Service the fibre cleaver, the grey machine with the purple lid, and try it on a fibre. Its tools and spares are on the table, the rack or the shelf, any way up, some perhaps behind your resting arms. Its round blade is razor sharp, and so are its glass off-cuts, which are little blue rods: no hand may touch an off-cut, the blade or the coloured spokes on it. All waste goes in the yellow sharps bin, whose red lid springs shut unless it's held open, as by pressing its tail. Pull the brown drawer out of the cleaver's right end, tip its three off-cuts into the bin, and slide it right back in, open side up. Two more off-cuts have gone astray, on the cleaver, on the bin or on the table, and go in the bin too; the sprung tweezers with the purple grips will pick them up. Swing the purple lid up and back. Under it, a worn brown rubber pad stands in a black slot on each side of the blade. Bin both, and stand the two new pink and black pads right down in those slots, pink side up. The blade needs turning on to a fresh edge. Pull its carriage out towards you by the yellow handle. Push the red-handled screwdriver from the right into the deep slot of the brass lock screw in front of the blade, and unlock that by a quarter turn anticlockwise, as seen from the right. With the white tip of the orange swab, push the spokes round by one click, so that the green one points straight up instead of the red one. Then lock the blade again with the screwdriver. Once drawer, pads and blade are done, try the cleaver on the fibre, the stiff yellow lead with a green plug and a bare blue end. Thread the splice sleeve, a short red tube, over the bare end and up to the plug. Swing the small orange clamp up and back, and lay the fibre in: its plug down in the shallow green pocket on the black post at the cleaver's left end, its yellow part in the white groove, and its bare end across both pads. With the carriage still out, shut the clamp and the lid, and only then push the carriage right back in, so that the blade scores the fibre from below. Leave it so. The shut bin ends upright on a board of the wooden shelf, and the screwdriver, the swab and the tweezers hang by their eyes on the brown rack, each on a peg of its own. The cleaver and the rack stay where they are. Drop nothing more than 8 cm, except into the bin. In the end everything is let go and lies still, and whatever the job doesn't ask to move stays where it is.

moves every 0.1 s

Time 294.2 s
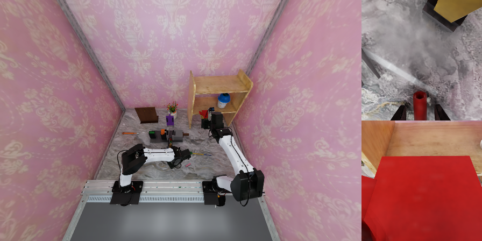C553 R547663374495556582600500506076 L484725315490598515583500555034

R495497519501497500490 L499470499
R493495524502496500490 L500463499
R493488533505497500490 L503453498
R493482540506498501490 L502446496
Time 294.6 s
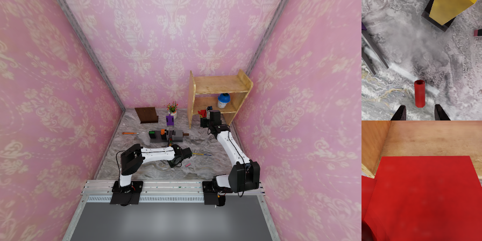C553 R546666380494560580600499508076 L485717315489598514584502555034

R495480534507499501490 L501456495
R496481532507499501490 L512471493500500499512
R496484529506499501490 L523486490499501501512
R496485531505499501490 L532494489499502501506
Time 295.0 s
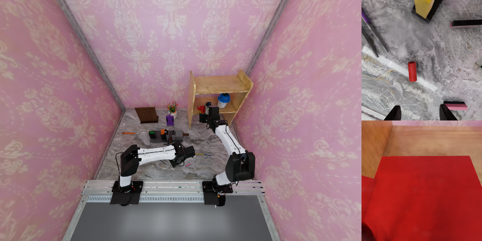C553 R546665390494558581600499508076 L492708313491598515585499553045

R496487532505499501490 L537498489499502502511
R496488529504499501490 L535496488499502502511
R496488528504499501490 L535492490499501501506
R496489528504499501490 L536492490499502500510
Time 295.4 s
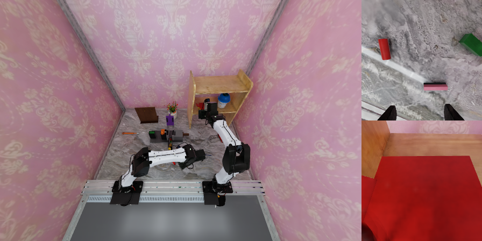C553 R545666398493558581600499509076 L506708309492598516587499550058

R496491528503499501490 L535495491499502500510
R497493524 L529499492499502501506
R497494524504500501490 L511511499
R496495523505500501490 L495519504498499503500
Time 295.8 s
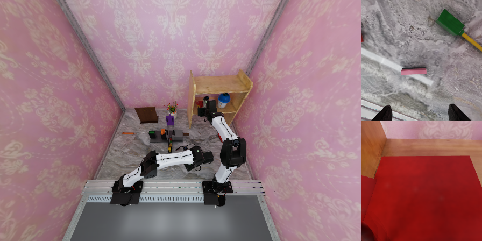C553 R545667405493558581600500509076 L515709307493598516588499547066

R496492519505499501490 L490517506499499502500
R497497513504500501490 L497509506
R498503505 L503500507500499496500
R499507502501500500490 L505495507500499496500
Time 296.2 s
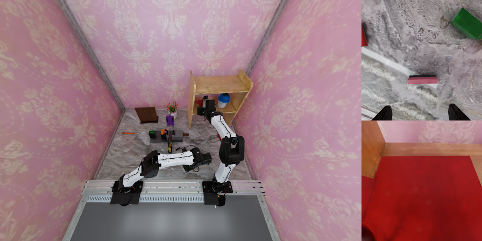C553 R544668408493557582600500509076 L513714307489598516588503547066

R499509501 L503495506500499497500
R499512500 L503494505500499497500
R499515499 L503494505500499497500
R499517498498500500490 L503495505500499497500
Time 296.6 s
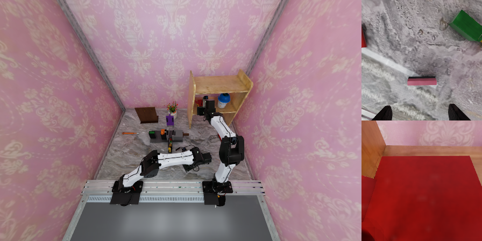C553 R544668409493554584600500509076 L513714308489598515588502548066

R499517496496500500490 L503495503500500497500
R500517495495500500490 L503495501
R501514495495501500490 L503495499
R502512496495502500490 L501495499
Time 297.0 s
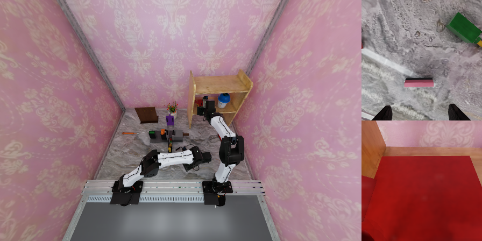C553 R544668410493554584600500509076 L514714309490598515588501548066

R503509496496503500490 L501495499
R502509496496502500490 L500495499
R503509496496502500490 L500497499
R502509496496502500490
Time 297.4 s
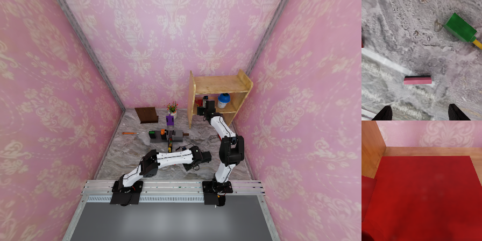C553 R544668410493554584600500509076 L514712309492598515588500548066

R502509496496502500490
R502509496496502500490 L499502499
R502509496496502500490 L499502499
R502509497496502500490
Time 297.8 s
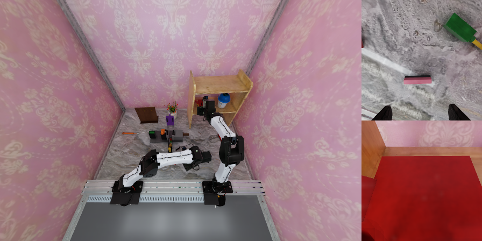C553 R544668410493554584600501508076 L514712309492598515588500548066

R502509497496502500490 L499502500
R502509497496501499490
R502508497496501499490
R502508497496501499490
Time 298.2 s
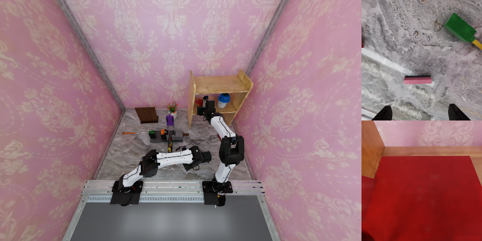C553 R545668409493554584600501507076 L514712309492598515588500548066

R501508497496501499490
R501508498497500499490
R500508498
R500507498
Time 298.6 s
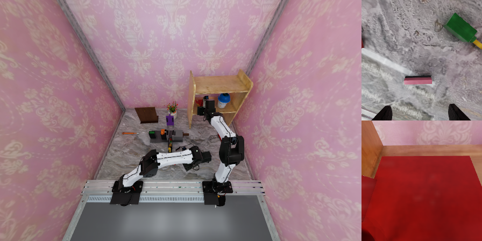C553 R545668409494555583600501507076 L514712309492598515588500548066

R500507498
R500507498
R500507498
R500507498
R500507498
R500507498
R500507498
R500507498
R500507498
R500506498 L499509504500499499500
R500506498 L500518508501499498500
R500506499 L498523510501499498494
R500506499 L499521512501498497494
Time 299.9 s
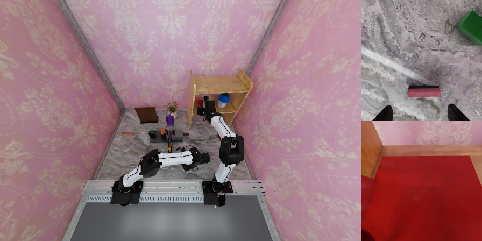C553 R545668409494555583600501507076 L511719309489598515588503548062

R500506499 L500517511501498497500
R500506499 L501514508501499498500
R500506499 L502512505500499499500
R500506499 L502511504
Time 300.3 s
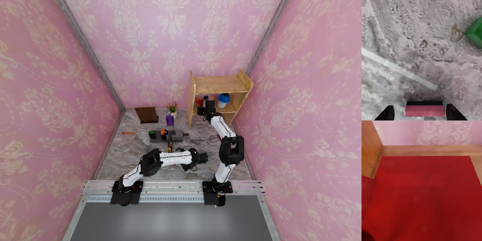C553 R545668409494555583600501507076 L511724311490598515587502549061

R500506499 L500511503500499501500
R500506499 L498511503
R500506499 L498509503
R500506498 L500503503500499500500
R500506499 L501497504501499498500
R500505499 L501497504
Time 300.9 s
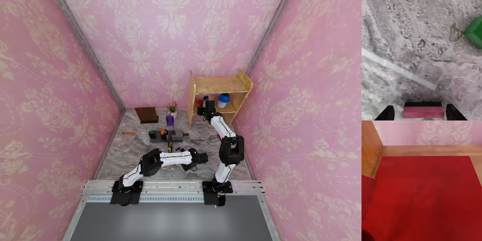C553 R545668409494555583600501507076 L511724311490598515587501549061

R500505498 L501497504
R500505498 L502495504
R500505498 L502495504
R500505498 L502495504
R500505498 L502495504
R500505498 L502495504
R500505498 L501495503
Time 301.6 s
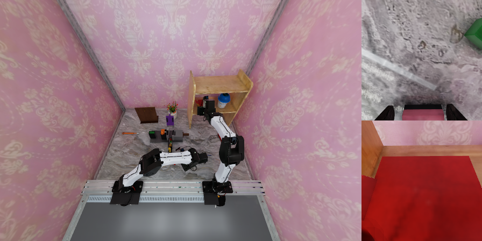C553 R545668409494555584600501507076 L511725311490598515587501549061

R500505498 L501495502
R500505498 L502496501
R500505498 L501498501
R500505498
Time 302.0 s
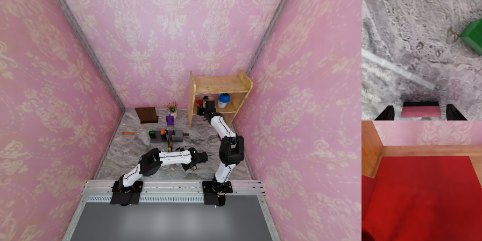C553 R545668409494555584600501507076 L511723312492598515587500549061

R500505498
R500505498 L500500500500500501478
R500505498 L500500500500500501478
R500505498 L500500500500500501488
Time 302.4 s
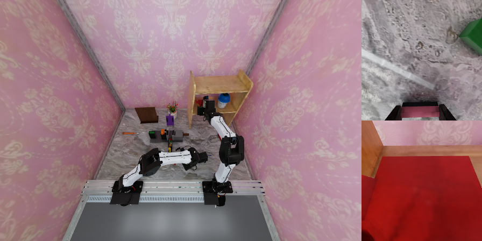C553 R545668409494555584600501507076 L511723312492598515587499549043

R500505498 L500500500500500501495
R500505498
R500505498 L498502500
R500505498 L498503500500500501506
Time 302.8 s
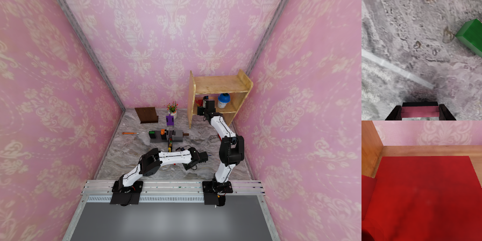C553 R545668409494555584600501507076 L512722312492598516587499549043

R500505498 L498504500
R500505498 L498504499
R500505498 L498504499
R500505498 L498504499
R500505498 L498503499
R500505498 L498503499
R500505498 L499503500
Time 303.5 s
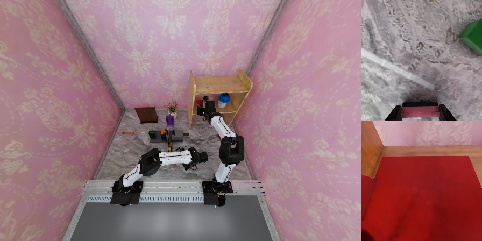C553 R545668409494554584600501507076 L511723312491598515587500549043

R500505498
R500505498
R500505498
R500505498
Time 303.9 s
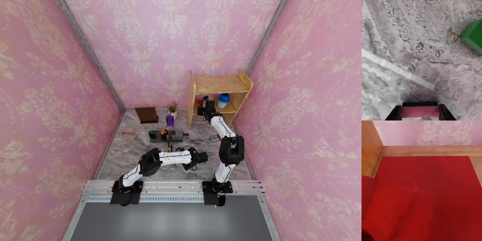C553 R545668409494554584600501507076 L511723312492598516587500549043

R500505498
R500505498
R500505498
R500502499
R501500499
R501499499498500500517
R501499499499500500518
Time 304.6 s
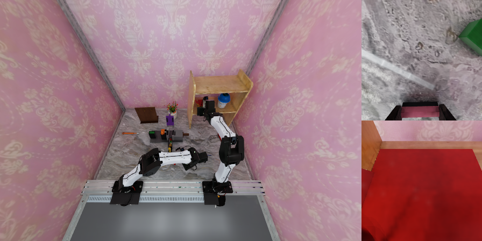C553 R545669409494556582600500507085 L511723312492598516587499549043

R501496500500501501513
R498494501
R498495501
R498495500
R498494501 L498485499499501502500
R498494501 L497470499499502503500
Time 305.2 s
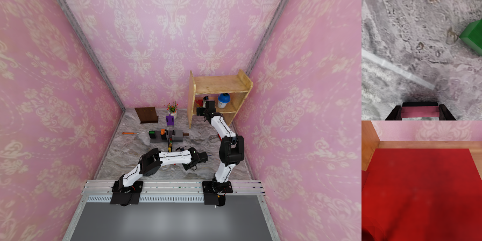C553 R546670409495557582600500507092 L511722312491598515587500549043

R499494501 L497467499499502502500
R497491488501500501500 L494463506501509502500
R496488474501499501500 L487462512502515503500
R495487470 L488461514502515502500
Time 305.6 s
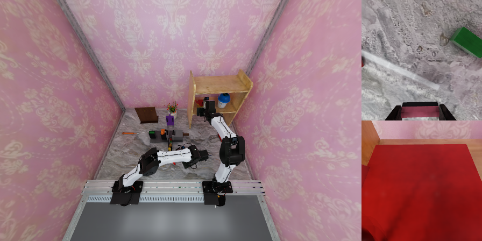C553 R546670406495557582600500506092 L509716313489598516590503543043

R496483461 L490459519503518499500
R496481459 L490461520502521498500
R497480466503499501500 L491470515502519499500
R498477464505499501500 L489474514501519500500
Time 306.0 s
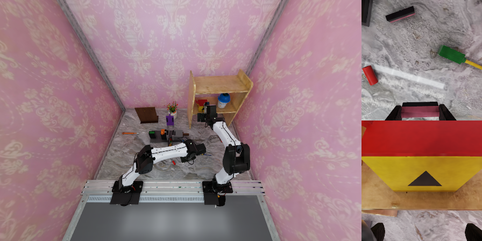C553 R546674392495565576600499507092 L507708320492598519596502528043

R498465467511499502500 L489477513501519500500
R499455466515500503500 L489476513501519500500
R491461475518499504485 L487472517501521499500
R483476485518498504485 L487468520502523498500
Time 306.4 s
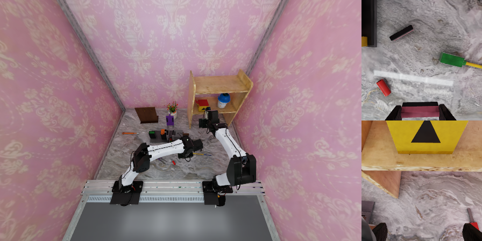C553 R546675379495567574600499508082 L503704324493598519599505511043

R482483495516498504491 L490473515502519498500
R481488504515498504480 L493476514502519497500
R482485511516498505480 L495479512502519498500
R479491512515498505489 L494480513502520498500
